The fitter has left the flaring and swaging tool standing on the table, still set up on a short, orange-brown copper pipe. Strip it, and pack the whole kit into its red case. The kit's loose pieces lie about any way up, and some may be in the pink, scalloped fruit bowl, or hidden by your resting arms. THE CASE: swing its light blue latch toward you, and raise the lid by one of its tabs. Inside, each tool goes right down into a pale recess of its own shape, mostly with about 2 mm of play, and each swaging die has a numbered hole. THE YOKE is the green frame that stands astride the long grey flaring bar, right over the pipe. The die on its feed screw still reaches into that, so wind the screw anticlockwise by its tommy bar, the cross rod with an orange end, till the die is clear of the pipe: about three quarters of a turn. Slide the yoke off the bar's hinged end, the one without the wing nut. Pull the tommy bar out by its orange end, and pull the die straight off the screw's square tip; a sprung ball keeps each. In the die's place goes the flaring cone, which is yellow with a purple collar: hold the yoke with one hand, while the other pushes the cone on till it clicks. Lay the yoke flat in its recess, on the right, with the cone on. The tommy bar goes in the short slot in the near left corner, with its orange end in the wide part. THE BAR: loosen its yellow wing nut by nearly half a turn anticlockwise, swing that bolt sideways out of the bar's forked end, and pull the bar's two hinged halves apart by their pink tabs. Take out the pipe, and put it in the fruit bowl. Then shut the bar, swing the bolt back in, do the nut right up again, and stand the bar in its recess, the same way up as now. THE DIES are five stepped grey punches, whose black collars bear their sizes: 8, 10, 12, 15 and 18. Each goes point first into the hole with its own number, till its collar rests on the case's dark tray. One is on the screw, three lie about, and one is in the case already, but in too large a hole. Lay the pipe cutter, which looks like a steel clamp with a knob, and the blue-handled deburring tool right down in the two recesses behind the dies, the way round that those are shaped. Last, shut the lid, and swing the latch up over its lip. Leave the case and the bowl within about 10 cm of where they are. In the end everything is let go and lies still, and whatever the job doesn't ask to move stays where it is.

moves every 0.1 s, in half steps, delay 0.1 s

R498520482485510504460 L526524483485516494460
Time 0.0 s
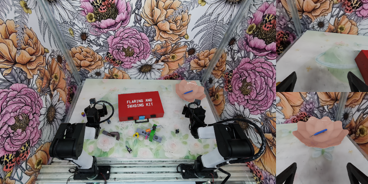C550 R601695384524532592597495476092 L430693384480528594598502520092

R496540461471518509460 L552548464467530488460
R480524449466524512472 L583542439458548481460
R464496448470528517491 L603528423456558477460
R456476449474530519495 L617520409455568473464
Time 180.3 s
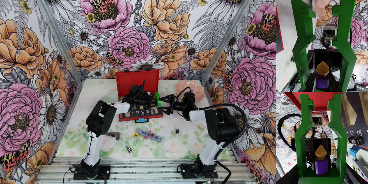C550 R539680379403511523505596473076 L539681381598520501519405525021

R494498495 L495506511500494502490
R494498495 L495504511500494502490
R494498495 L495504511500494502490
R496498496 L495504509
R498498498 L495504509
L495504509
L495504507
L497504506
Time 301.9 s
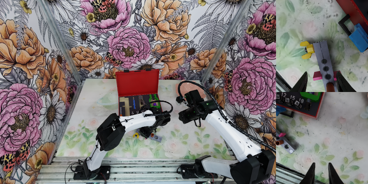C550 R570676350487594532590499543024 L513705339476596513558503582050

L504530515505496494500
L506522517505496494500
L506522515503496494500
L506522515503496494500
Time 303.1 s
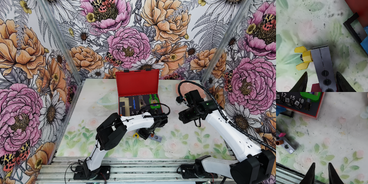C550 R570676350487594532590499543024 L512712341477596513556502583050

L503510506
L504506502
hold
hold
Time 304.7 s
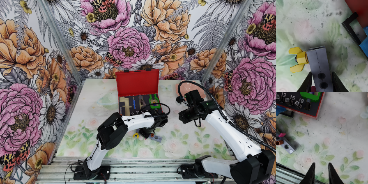C550 R570676350487594532590499543024 L513714342477596513555501583040

L510494519500500498491
L515486524502500496491
L510486519502500496494
L510488519
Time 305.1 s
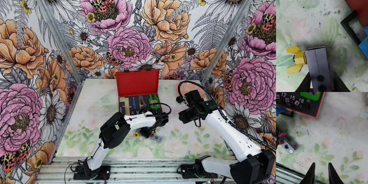C550 R570676350487594532590499543024 L514715343476596512555503584038

L512488521
L513488526503502494500
L515488528503502494500
L512488521503502494500
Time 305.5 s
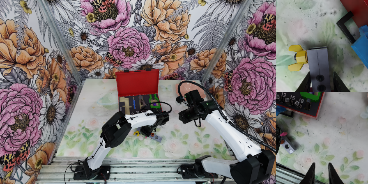C550 R570676350487594532590499543024 L515714345475596512555504584038

L510490515503500494500
L507490511503500494500
L507490511503500494500
L507490511503500494500
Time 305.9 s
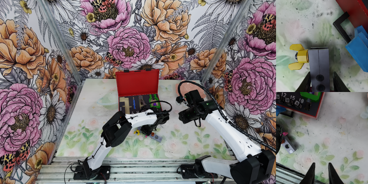C550 R570676350487594532590499543024 L515714346475596512555504583038

L507490511503500494500
L507492509503500494500
L507492507
L507492505
L507494505
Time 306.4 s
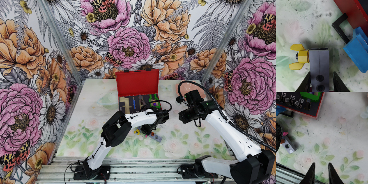C550 R570676350487594532590499543024 L515714347476596512555503584038

L506494505
L506494503
L506494503
L504494500
L504494500
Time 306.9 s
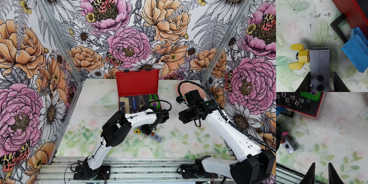C550 R570676350487594532590499543024 L515714347476596513555503583038

L504494500
L502494500
L502494500
L502494500
L500496498
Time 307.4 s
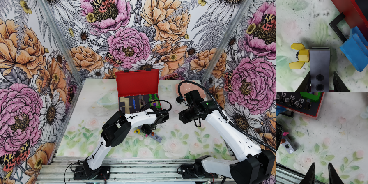C550 R570676350487594532590499543024 L516714347477596513555502584038

hold
hold
hold
L498502498
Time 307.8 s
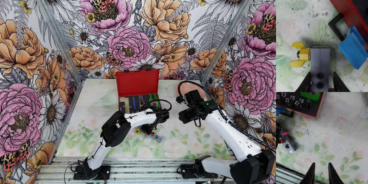C550 R570676350487594532590499543024 L516713348478597514555501584038

L498502498
L498502498500500502463
L498502498500500502463
L498502498500500502471
L498502498500500502471
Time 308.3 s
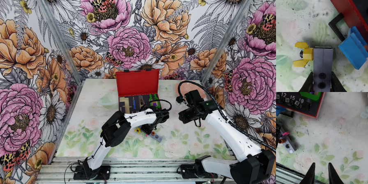C550 R570676350487594532590499543024 L516713347478597513555501584030

L498502498500500502471
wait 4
L496484496498506504490
L495468491497512506490
L501442490498534502490
L507424491500556498490
L508422487500582498490
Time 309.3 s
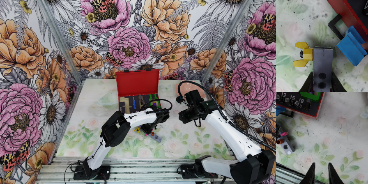C550 R570676350487594532590499543024 L516711347477597513561503579030

L504428484502598498490
L496448483504608504490
L496466485505614509490
L501472492509616509490
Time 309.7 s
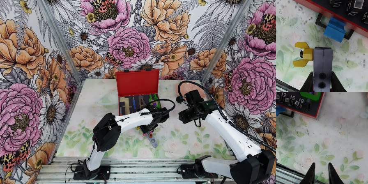C550 R570676350487594532590499543024 L515701343486597520589504545030

L505468494513618508490
L508464497515618508490
L510460497519618508490
R499504492494500503500 L512462497523616511490
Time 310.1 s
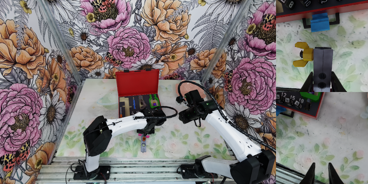C550 R570676350487594532590499543024 L513698340493596526599509492030

R496506485489502507500 L511464495525616513490
R475502471474510517535 L510464497526616515490
R455500457461516528535 L512464499530614516490
R425488447443526544517 L512462499532612518490
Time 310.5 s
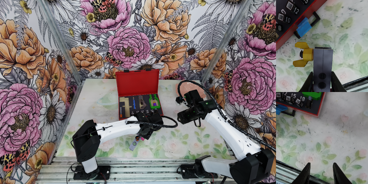C550 R568676349484595527591504541050 L511695337502595532579518441030

R404482439429534554500 L514462500536612516490
R391478435419538561500 L514460500538612518490
R387476431412542563500 L514460500542610519490
R385472431410542564500 L516458500546610521490
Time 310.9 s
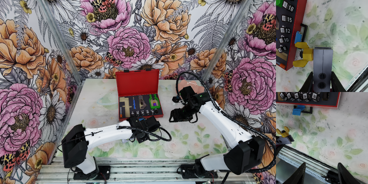C550 R555675344464593502591535522058 L509692334511592538535532412030

R384466437410542566500 L518458500548608522490
R390474439415540561500 L520456502550606522490
R398486440419538553500 L520454502552604522490
R415506436433526537500 L520454502556602522490
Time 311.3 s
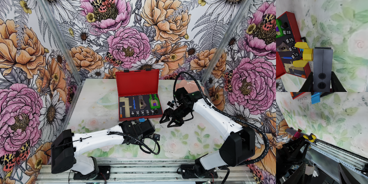C550 R540673336438575479578561486058 L508688330521588543481546413030

R428514440451516525500 L520454500558602523490
R452502462472510517500 L520454500558594521490
R474490481485508512500 L518454498556586518490
R488480497493506511500 L524460505543560509490
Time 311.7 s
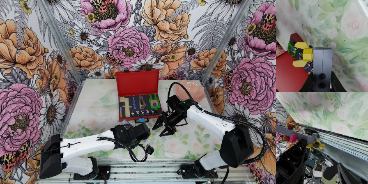C550 R530678328430563467571561466058 L507686327530584546437554444030

R495482493495504509500 L527464511530536499490
R499484492495502507500 L530468518521516492490
R499486490495502506500 L530472520517508488490
R501488490495500506500 L528472517516504486490
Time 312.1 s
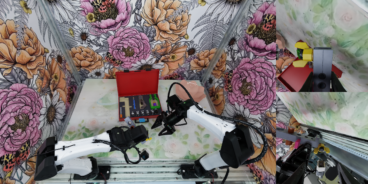C550 R529677329428561468569563464058 L506684326533582547423552463030

R503494492 L528472517514502483490
R503500494 L526474515512500483490
R502502496 L523478513508500485490
R502504496 L517482508505500489490
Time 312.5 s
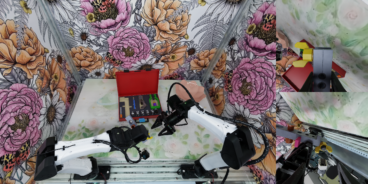C550 R528675328426559468567564463058 L508683327536579550424556466030

R502502498 L511488505503500492490
L506494503
L504496500
L500500500
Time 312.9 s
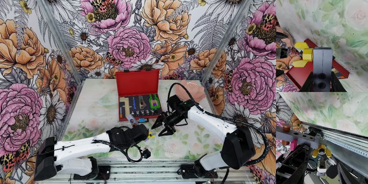C550 R529675327426559467567564463058 L510681328539576552426559467030

hold
R490510499
R482516496500502500500
R476522495
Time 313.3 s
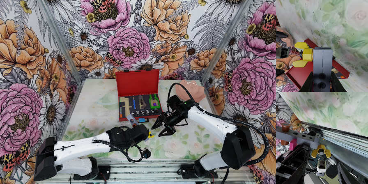C550 R529676327426559467568564463058 L510681328539576552426559468030

R474518497
R475510503504504500500
R479508506504506500500
R481508506504506500500
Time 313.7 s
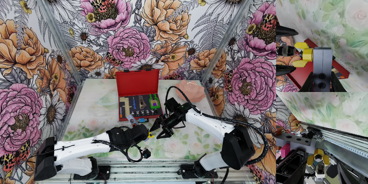C550 R526679325427558466568563462058 L510681328539576552426559468030

R481510504504504500500
R481510504506504499500
R485506506506504499500
R491504507506504499500
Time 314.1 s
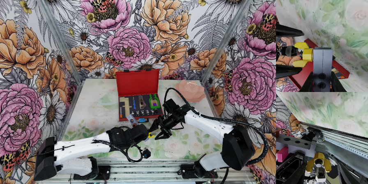C550 R524681324426558466567563461058 L510681328539576552426559468030

R495500509506504499500
R497502508506504499500
R497502508504504498500
R497502508504504498500
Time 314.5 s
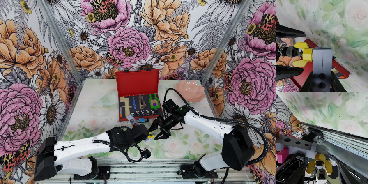C550 R523681325426558466567563461058 L510681328539576552426559468030

R497502506
R498502504
hold
hold
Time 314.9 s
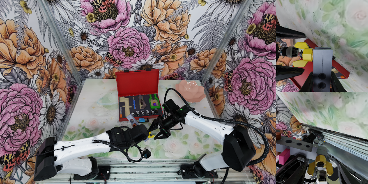C550 R523681325425559468567564461058 L510681328539576552426559468030

R500500500500500500460
R500500498500498500460
R500500498500498500460
R500500498500498500460
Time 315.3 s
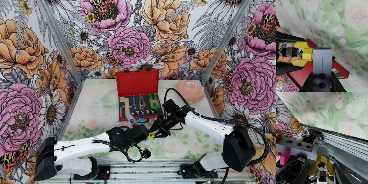C550 R523681326425559469567564461041 L510681328539576551426559468030

R500500500500500500460
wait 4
R502500500523482509490
R502500500546464517490
R504500500573442528490
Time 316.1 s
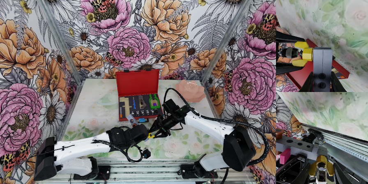C550 R523681325425559469567567466041 L510681328539577551426559468030

R504498502590430536490
R504498502602420540490
R506498503608416542490
R506498503612414545490 L502496502
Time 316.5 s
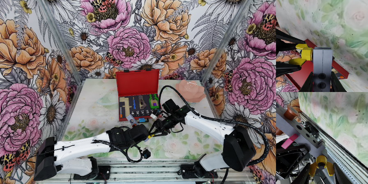C550 R523681325425559469556581518041 L510681328539577551426559467030

R506498505612414545490 L502496502
R506498503612414545490 L502496502
R506500503612414545490 L502496502
R506500503612414543490 L504496502
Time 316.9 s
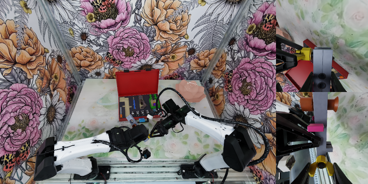C550 R523681325425559469518563576041 L509681328538577551426559467030

R506500503612414543490 L504496502
R506500503612414543490 L504496502
R508500503612414543490 L504496502
R508500503608418540490 L504496502
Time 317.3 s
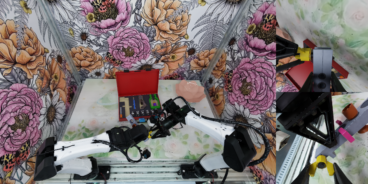C550 R523681325425559470472513595041 L509681328538577551426559467030

R507500505602420540490 L504496502
R505500507585436532490 L504496502500498496490
R503498508570450526490 L506494503501496494490
R501498510546472519490 L504496502497490488490
